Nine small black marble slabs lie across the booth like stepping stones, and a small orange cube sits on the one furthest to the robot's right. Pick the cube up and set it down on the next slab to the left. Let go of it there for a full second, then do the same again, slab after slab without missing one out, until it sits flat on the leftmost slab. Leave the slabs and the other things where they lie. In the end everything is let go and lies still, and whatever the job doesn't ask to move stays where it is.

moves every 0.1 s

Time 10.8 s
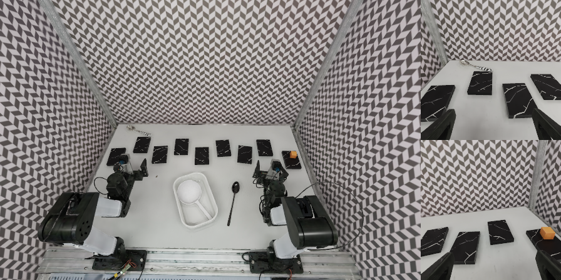C551 R564686369511505599599503489092 L408690377497515599600499503092

R507500504496500500472
R514501508491500501472
R525500515485500502485
R529501521480499502500
R531512522473498503500
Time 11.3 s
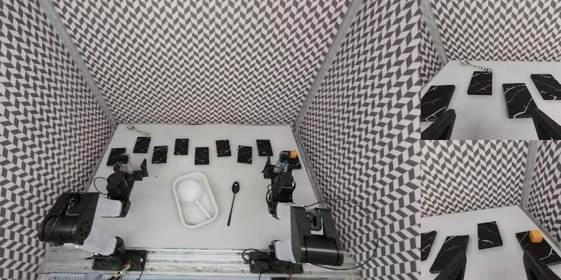C551 R573683373515512598599503485065 L408690377497515599600499503092

R529524521468496504500
R528532518465495504500
R528533516465495504500
R527537515465495505500
R527538512465496505500
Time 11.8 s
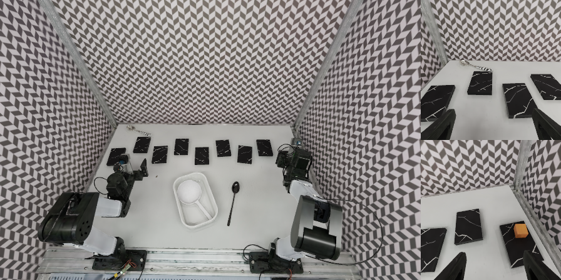C551 R591687384514547587598503483065 L408690377497515599600499503092

R527537511466496505500
R527535510467496504500
R515527503476496504500
R512526500477496504500
R510524498479496504500
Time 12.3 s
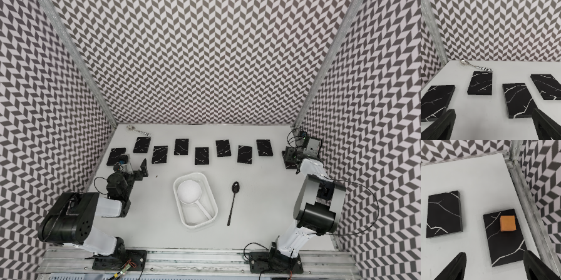C551 R602696390510572568599502483065 L408690377497515599600499503092

R515520505480497503500
R510516500485498502500
R507515497486498502500
R506514497487498502500
R509511501489498501500
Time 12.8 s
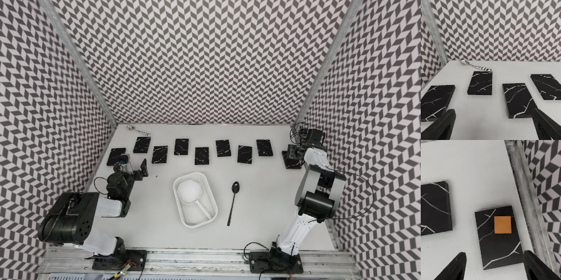C551 R606700393506582557599503484065 L408690377497515599600499503092

R509510500490499500500
R507510498490499500500
R505508498492499500500
R505508498493499500500
R506508498493500500500
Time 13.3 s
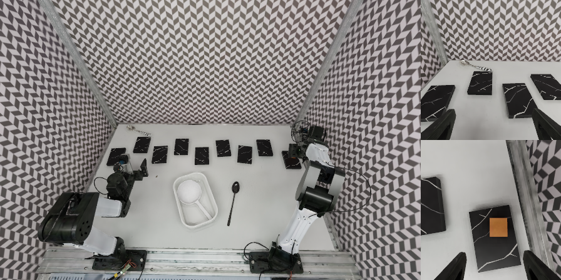C551 R608702394505586550599503485065 L408690377497515599600499503092

R508508500492500500500
R507507500494500500500
R504505498495499500500
R502505495496499500500
R501503497497499500500
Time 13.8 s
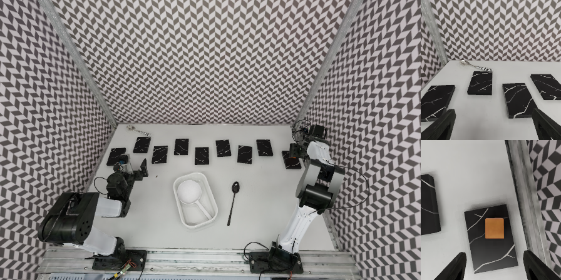C551 R610704394505588547599503485065 L408690377497515599600499503092

R501502498
R502502499
R502502499
R501502499
R500502499
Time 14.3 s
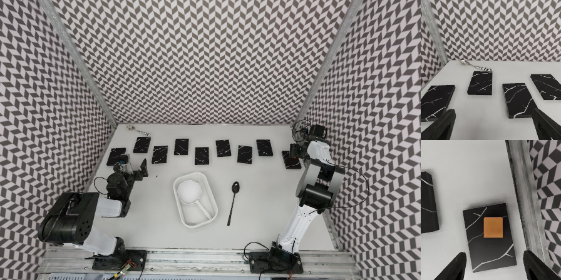C551 R610704394505589545599503485065 L408690377497515599600499503092

hold
hold
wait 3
R501507505
R502515509
R502515509
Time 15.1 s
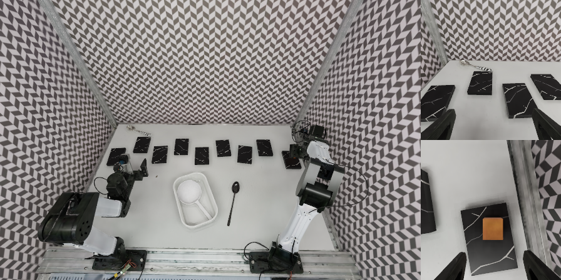C551 R610707394504590544599503485065 L408690377497515599600499503092

R502515510
R503510511
R503507513503500499500
R503507512503500499500
R502506511503500499500
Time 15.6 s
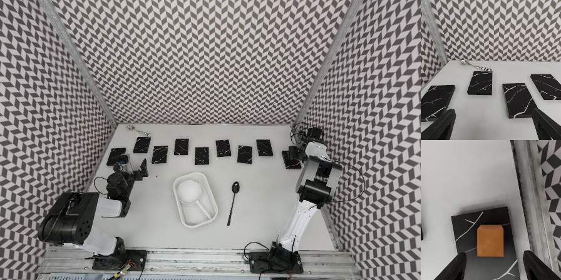C551 R611713396504590543599503485065 L408690377497515599600499503092

R501504509503500499500
R501503509503500499500
R501504509
R501505510
R500504509
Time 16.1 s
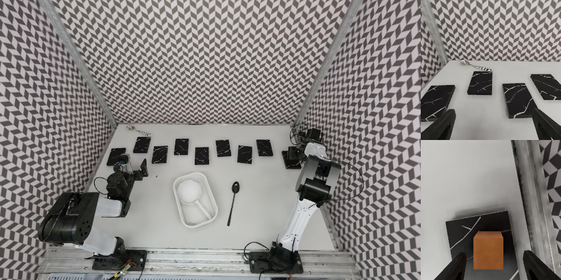C551 R612715397504590543599503485065 L408690377497515599600499503092

R500502508
R499499506
R499498506
R499498506
R499498505
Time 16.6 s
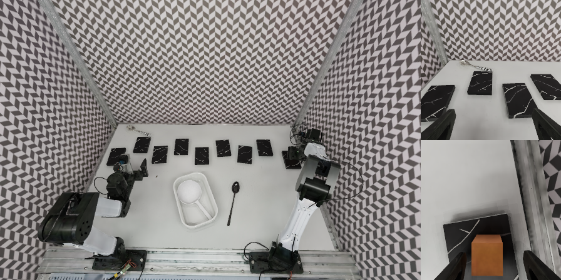C551 R612716398504590544599503485065 L408690377497515599600499503092

R498498504
R498499503
R497500502
R498500501
hold
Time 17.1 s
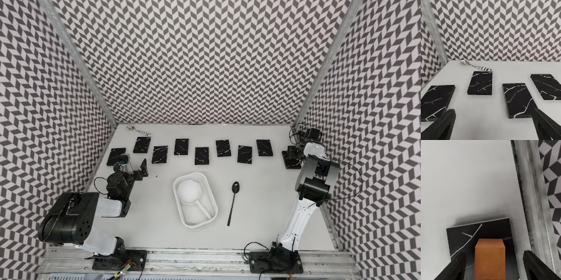C551 R612715399505589546599502486065 L408690377497515599600499503092

hold
hold
hold
R500501499499501500460
R500501499499501500460
R500501499499500500460
